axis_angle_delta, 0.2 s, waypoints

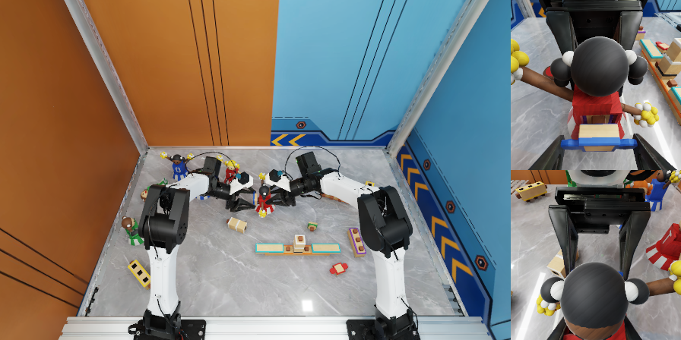R 409 14 98, -2 87 -50, 100 2 -1, 40. L 410 73 85, -2 -91 -41, -100 2 1, 63. Camera -122 63 883, 64 0 -77, 0 -100 0

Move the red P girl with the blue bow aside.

right position: -0.1 0.1 0.0; rotation: 0.52 -0.86 0.01 0.5; gripper: 0.0
left position: -0.1 -0.6 -0.1; rotation: -0.42 0.83 0.37 1.0; gripper: 2.2
